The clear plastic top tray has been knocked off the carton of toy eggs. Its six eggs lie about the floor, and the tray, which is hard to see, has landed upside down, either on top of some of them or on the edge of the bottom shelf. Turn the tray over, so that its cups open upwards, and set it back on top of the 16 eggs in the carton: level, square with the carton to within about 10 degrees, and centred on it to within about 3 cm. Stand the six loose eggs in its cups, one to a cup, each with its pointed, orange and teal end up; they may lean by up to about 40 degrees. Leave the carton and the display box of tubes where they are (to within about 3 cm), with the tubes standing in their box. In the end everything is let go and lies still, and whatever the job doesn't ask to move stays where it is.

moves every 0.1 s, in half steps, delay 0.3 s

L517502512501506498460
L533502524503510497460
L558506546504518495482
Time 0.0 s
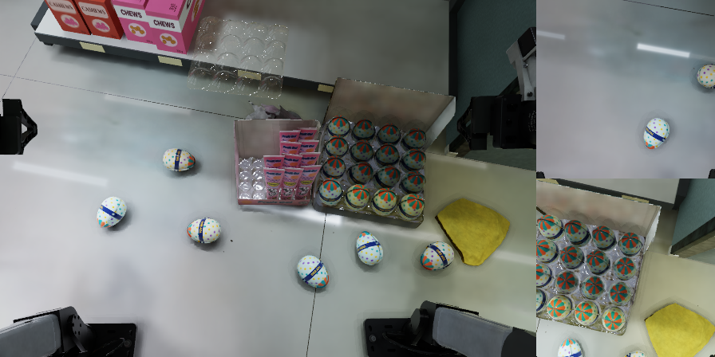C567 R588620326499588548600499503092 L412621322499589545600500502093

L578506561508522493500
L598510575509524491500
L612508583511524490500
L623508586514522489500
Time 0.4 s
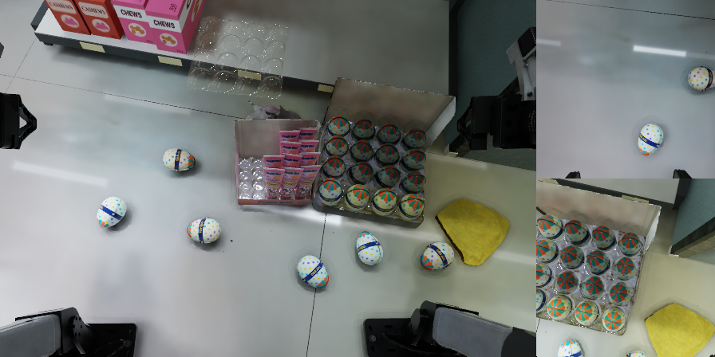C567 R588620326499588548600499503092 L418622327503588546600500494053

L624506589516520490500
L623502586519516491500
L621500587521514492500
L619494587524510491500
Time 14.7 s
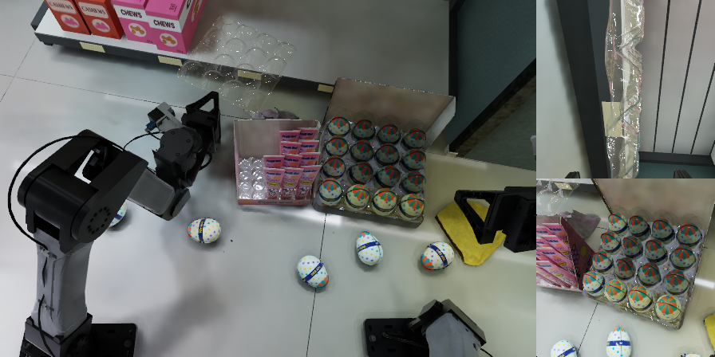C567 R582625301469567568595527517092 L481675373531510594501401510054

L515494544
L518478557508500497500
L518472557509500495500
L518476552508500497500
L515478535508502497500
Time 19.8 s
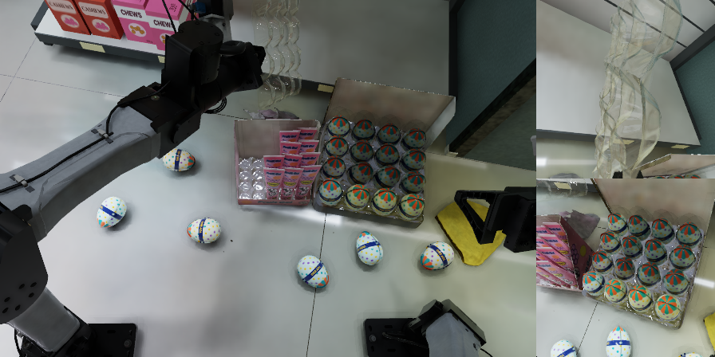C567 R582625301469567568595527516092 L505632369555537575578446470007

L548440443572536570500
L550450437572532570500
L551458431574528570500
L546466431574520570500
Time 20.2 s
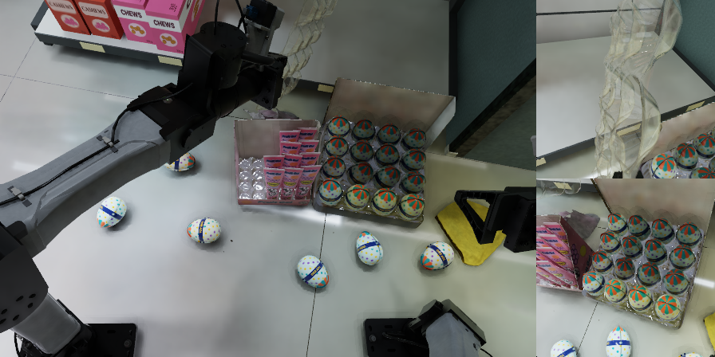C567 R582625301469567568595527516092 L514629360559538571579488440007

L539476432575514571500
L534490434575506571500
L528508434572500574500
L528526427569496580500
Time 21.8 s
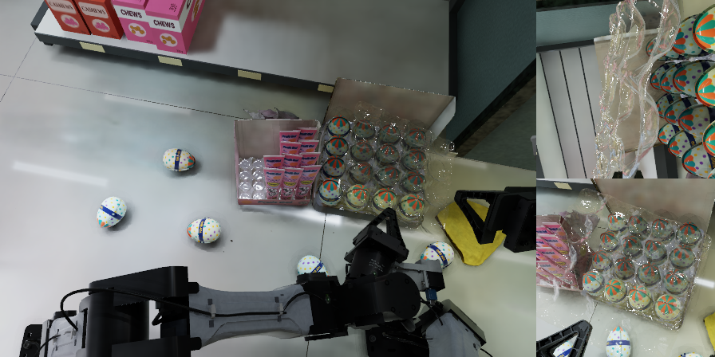C567 R582625301469567568595527516092 L558654305544519588485598487007

L495506522499490488500
L500502504500494489500
L502502501500494489500
L500504500500494491500
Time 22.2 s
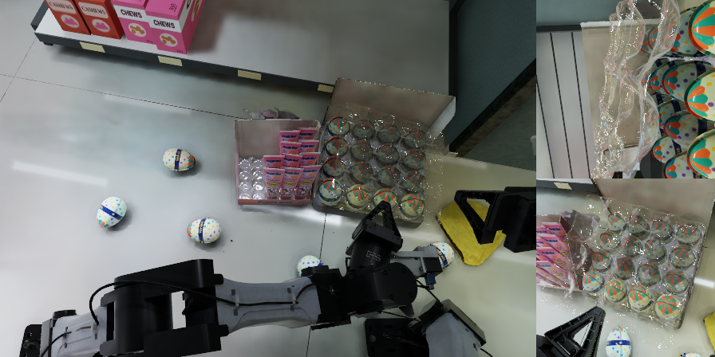C567 R582625301469567568595527516092 L558661311538517591494599485007

L500508500498494495500
L500504500498496495500
L501500498500496496500
hold
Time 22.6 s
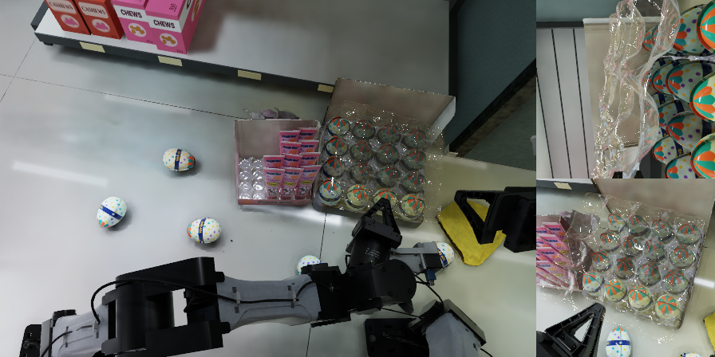C567 R582625301469567568595527516092 L558661312538516591496599485007

hold
L500500496
L502500496
hold
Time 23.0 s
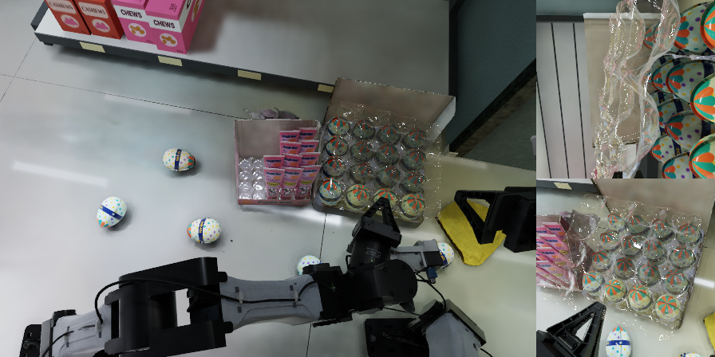C567 R582625301469567568595527516092 L558662312535515592499599484007

hold
hold
hold
L503510517497504488500
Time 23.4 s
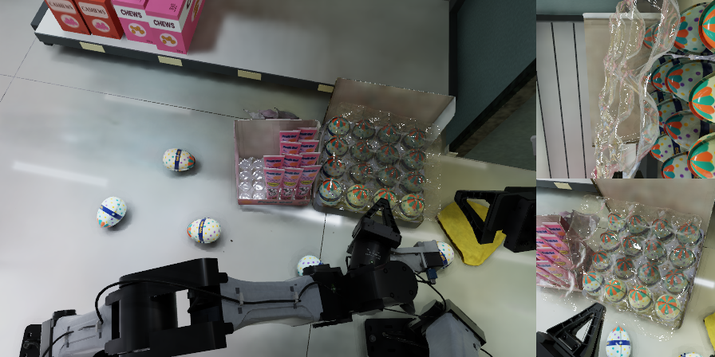C567 R582625301469567568595527516092 L558662312535515592499599484007

L507520534494506475500
L505536546491508472500
L502554558487508475500
L497558545489508486500
L496554524491508496500
L496546509496508500500
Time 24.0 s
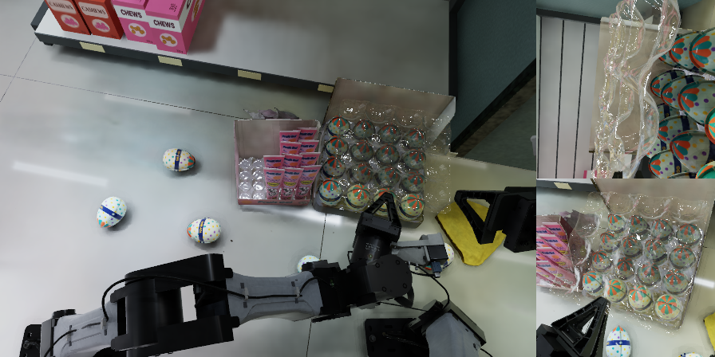C567 R582625301469567568595527516092 L560660314538510592513598484007

L496546505497506503500
L493554506497506507500
L491556505496506509500
L489552504497504507500
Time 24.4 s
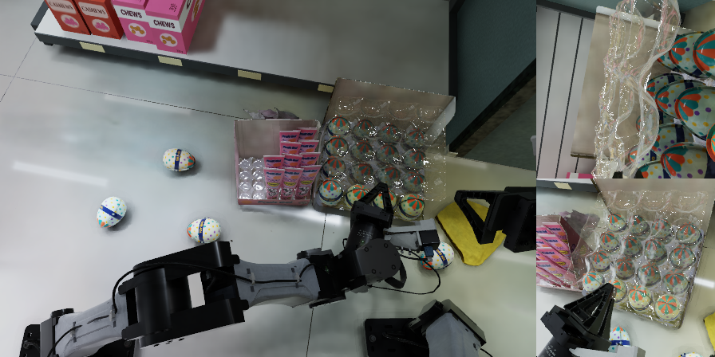C567 R582625301469567568595527516092 L560665321539509591522596481007

L490550502497504507500
L490544502497504507500
L489538504497504507500
L489530504497504507500
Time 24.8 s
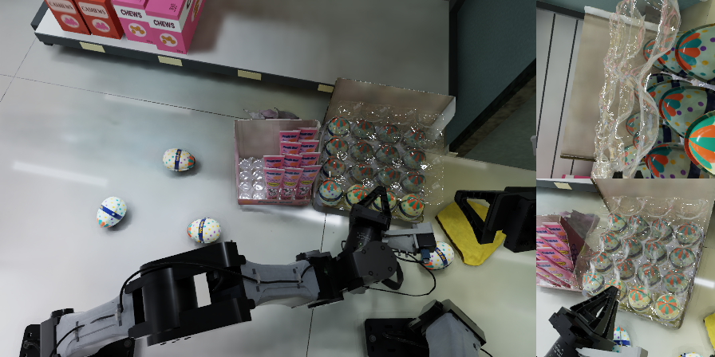C567 R582625301469567568595527516092 L561669320540509591522596481007

L490528502497504507500
L490528502497504507500
L489528504497504507500
L491522505498502505500
L496512505
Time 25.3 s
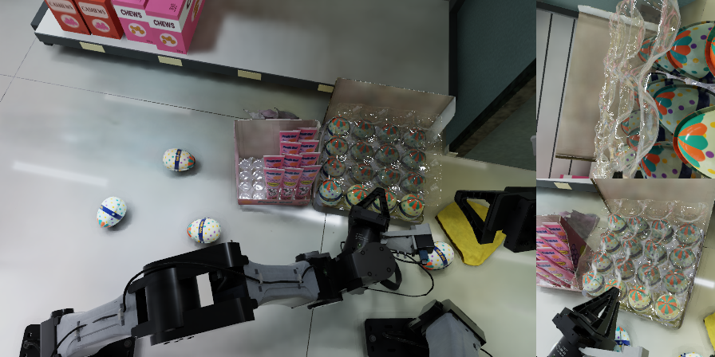C567 R582625301469567568595527516092 L561670320540510591521596480007

L496508505
L496508505
L496508505
L496508505
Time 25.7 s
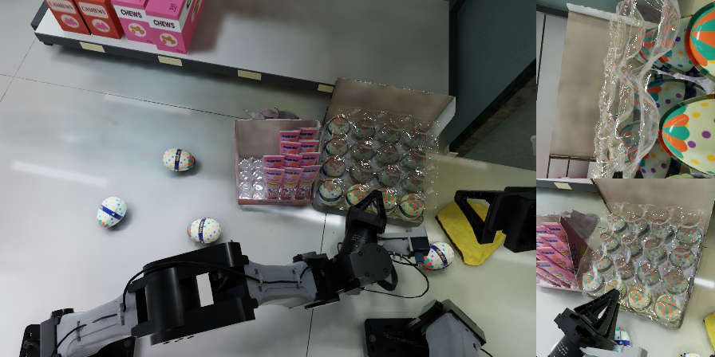C567 R582625301469567568595527516092 L560673320541511590519596479007

L496506505
L496506505
L496506505
L496504505
L496504505
L497504503
L497504503
L497504503
L497504503
L497504503
L497504503
L497504503
L497504503
L497504503
L497502503498500499540
L497502503498500499540
L503492499501500498540
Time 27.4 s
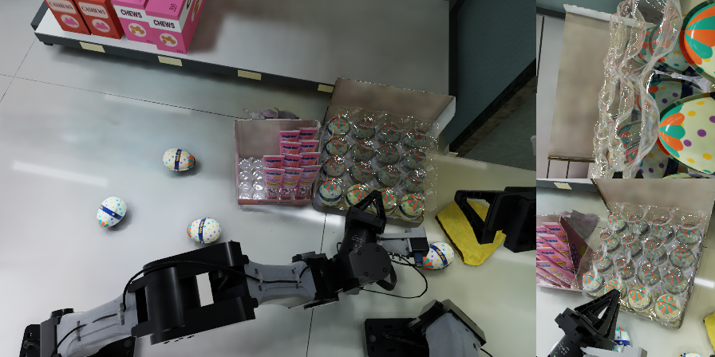C567 R582625301469567568595527516092 L560673320542512590518596479007

L505488494504498502527
L503488493504498502516
L505492494
L506494492
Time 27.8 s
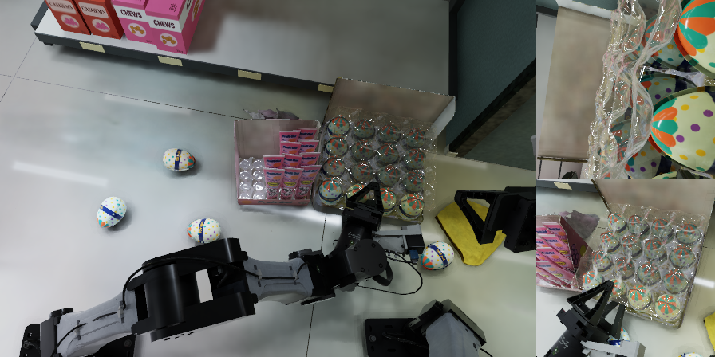C567 R582625301469567568595527516092 L559675321543513589519595477057

L506494492
L506494496
L505492498
L504490500
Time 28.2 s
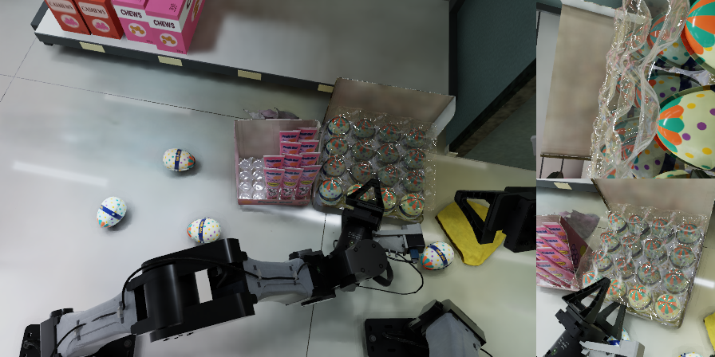C567 R582625301469567568595527516092 L559675321542513590519595477072

L502486501
L502482501
L502478501
L502474501
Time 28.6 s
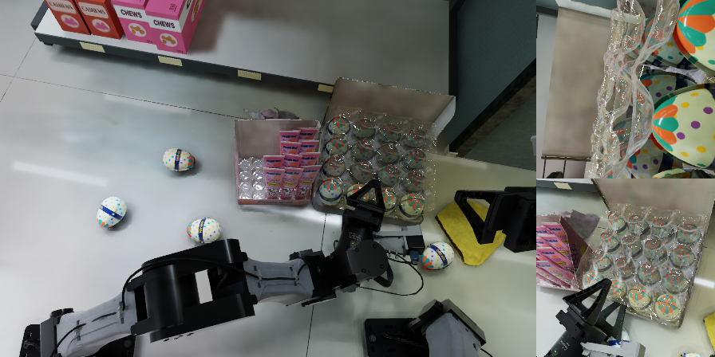C567 R582625301469567568595527516092 L559675321542513590517596478072

L501474487
L501474474
L498474460
L496474450501502494500
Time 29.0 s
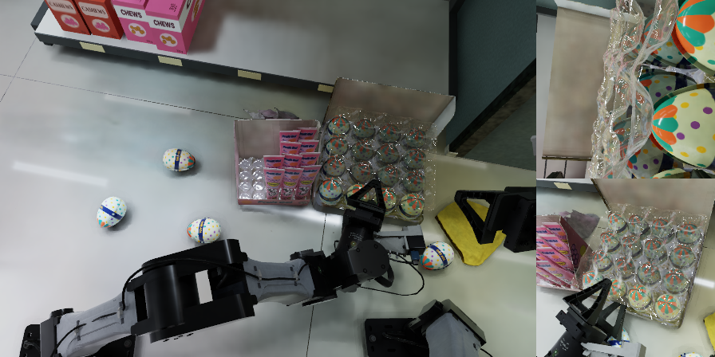C567 R582625301469567568595527516092 L559675321542514590516596478072

L493476442501504494500
L489480436499504493500
L492480450499504493500
L493480466497504492500
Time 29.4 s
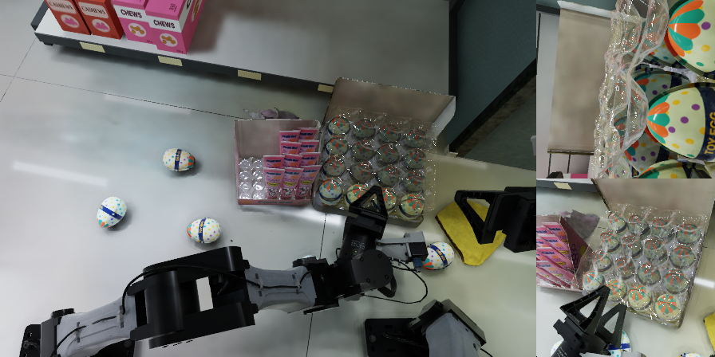C567 R582625301469567568595527516092 L559674317540513591516597479072

L493482481497504492500
L493482486497504492500
L495482487497504492500
L497482488497504492500
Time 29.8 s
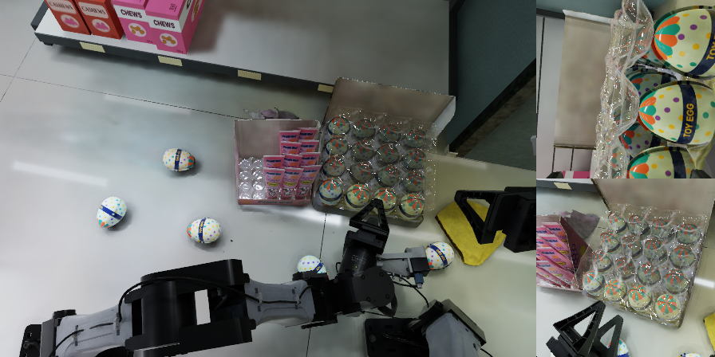C567 R582625301469567568595527516092 L558674312540513591515597480072

L501480487497504492500
L504478491499504493500
L504480495499504493500
L502484501
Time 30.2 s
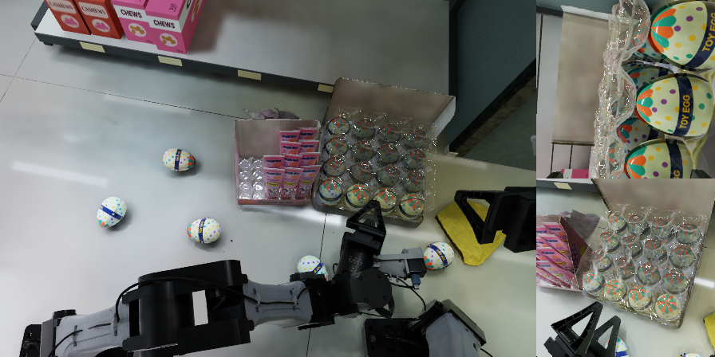C567 R582625301469567568595527516092 L557674311540513591515597479072

L502494501
hold
hold
hold
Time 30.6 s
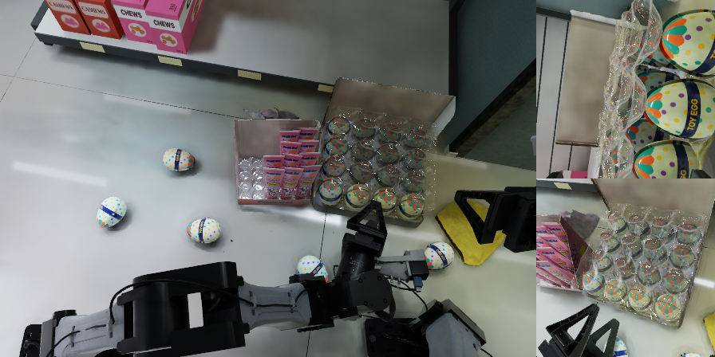C567 R582625301469567568595527516092 L557672310542513590518596478072

hold
hold
R500500500500498500482 L480490504499494506500
R500500500500498500482 L462480507496490514500
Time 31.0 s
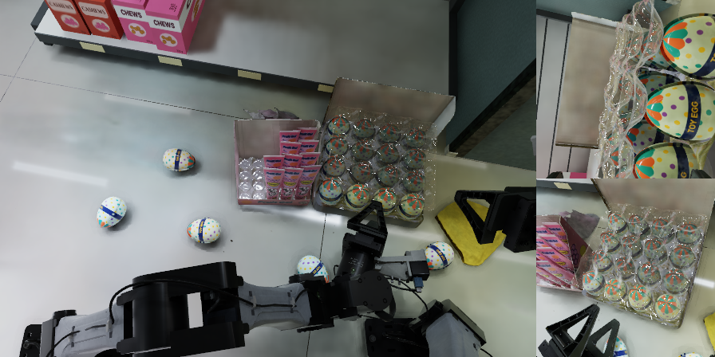C567 R582625301469567568595527516092 L557672310542513590518596478072

R495510498495498496491 L429458512491484520500
R485518493491496491500 L406436514489480519500
R479536488482496487500 L381420516488476517500
R477548483476500485500 L362420523484472517500
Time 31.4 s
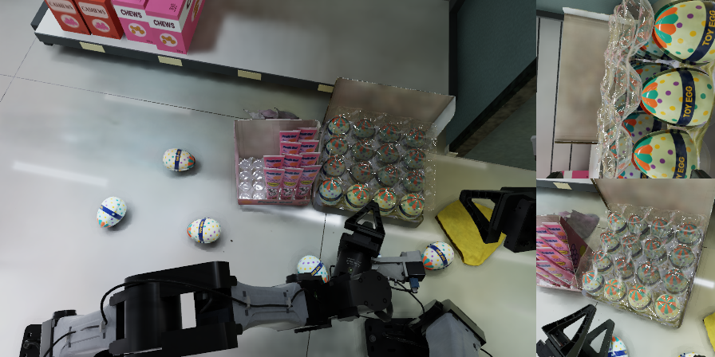C567 R582625301469567568595527517075 L554672309541518590510597476072

R477562479472504483500 L348436530476470513500
R478570475470508480500 L346450534469470506500
R481574474470510480500 L346468534460468495500
R486574474472514479500 L350484531451466491500
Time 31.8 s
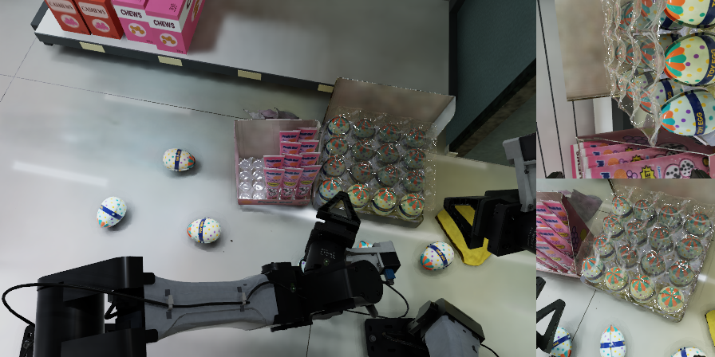C567 R577630300470573562595521522075 L534660310528534590493594467072

R491574476474518480500 L352500526443460485500
R495570478479518478500 L356510523438456481500
R496568480484520477500 L361518516434448477500
R496566485488520477500 L364520513432444476500
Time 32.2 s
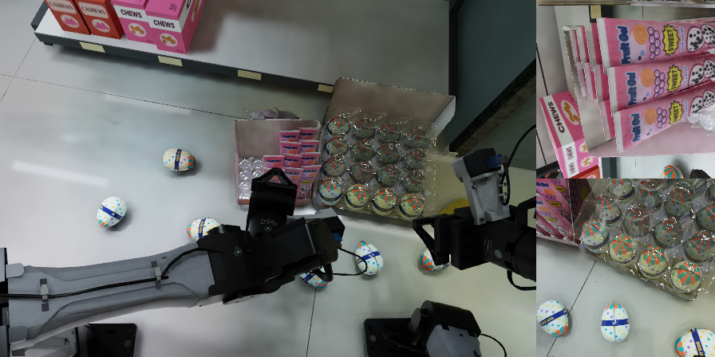C567 R570640295474582551595514527075 L505653315508554583495584446072

R495564487494520480500 L371522508433438474500
R496564489496518479500 L376522508434434472500
R496564489501518478500 L378526502435428473500
R494566493505516478500 L381528501439426475500
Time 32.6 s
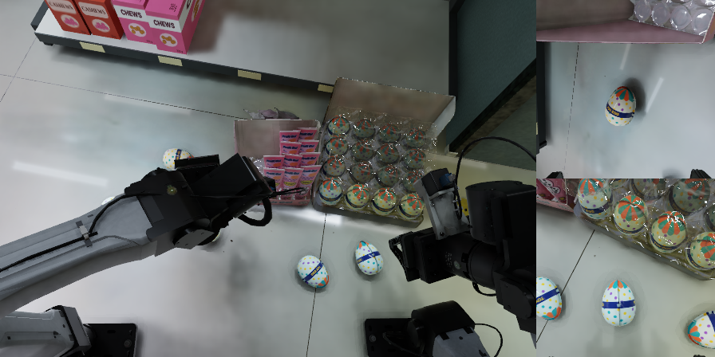C567 R564652291481589542596507528075 L475657318487581558518559421072

R496568500511518481500 L385536501443424476500
R497570507514518484500 L385546501443424481500
R505560518512518488500 L402554499450432484500
R513552524509518491500 L414554501458440486500
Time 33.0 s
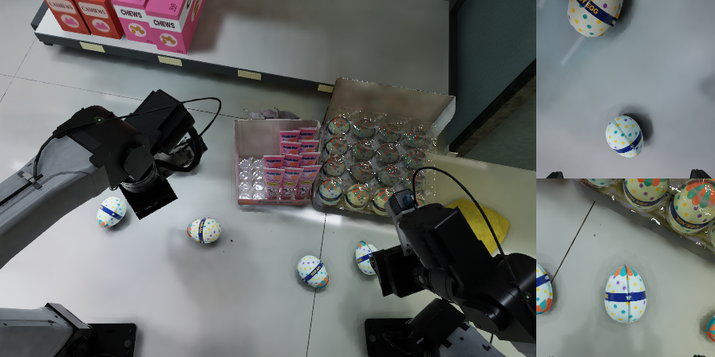C567 R560664287489591539595499531075 L448660318479596519558528424072

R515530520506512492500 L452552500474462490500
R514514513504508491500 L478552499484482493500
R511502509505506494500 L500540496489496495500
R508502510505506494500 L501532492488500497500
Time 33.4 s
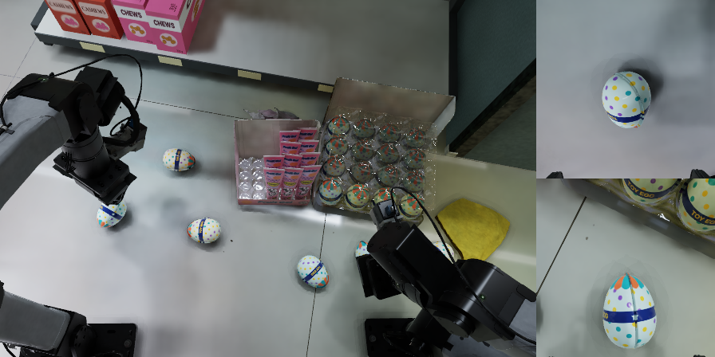C567 R558673288493590542596495526075 L431667317484598490584508446072

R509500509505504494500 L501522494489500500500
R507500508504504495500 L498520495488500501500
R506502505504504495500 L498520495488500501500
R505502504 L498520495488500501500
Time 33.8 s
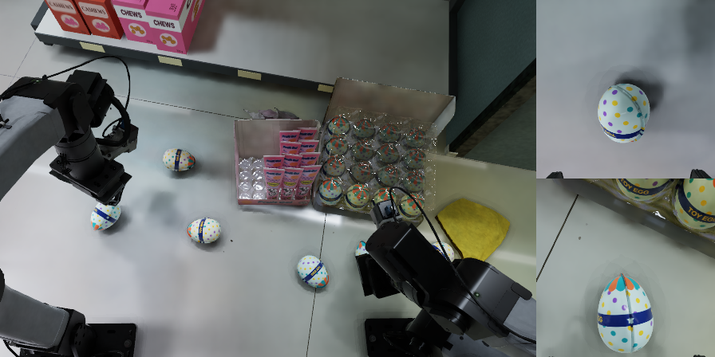C567 R559675289495590543597494525075 L429671317488598486588504453072

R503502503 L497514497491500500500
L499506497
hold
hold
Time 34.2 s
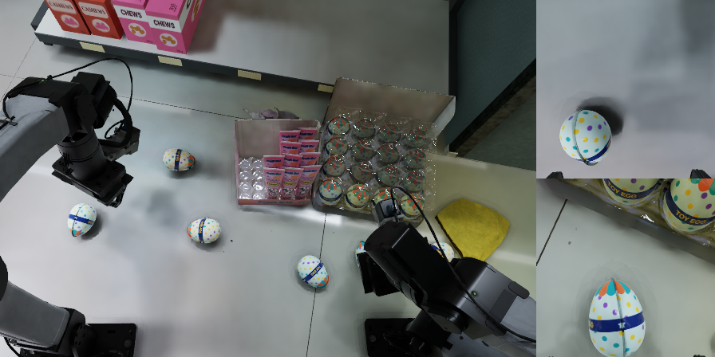C567 R560675290498590544597491522075 L429673317488598483588503453072

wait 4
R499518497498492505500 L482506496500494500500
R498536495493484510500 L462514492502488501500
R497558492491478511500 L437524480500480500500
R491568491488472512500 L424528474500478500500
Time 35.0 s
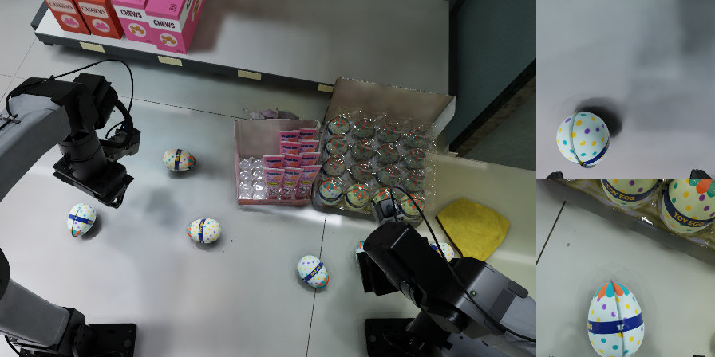C567 R560675290498589545597491522075 L429674317488597481588502453072

R487562494491474509500 L435540475502482501500
R486552498491480505500 L453550477505490502500
R486538502494484504500 L474552480
R492534503495490502500 L484546482
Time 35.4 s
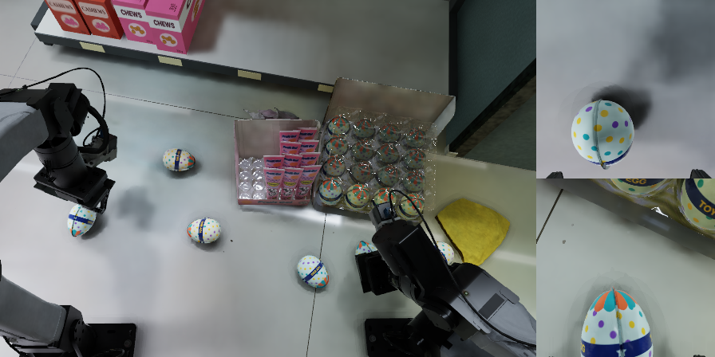C567 R560685291491590543596497526075 L418679314491597477594501466072

R496522498496492500500 L490538489
R495510496497494501500 L492534490
R495502496 L493524490
R495500498 L493514490
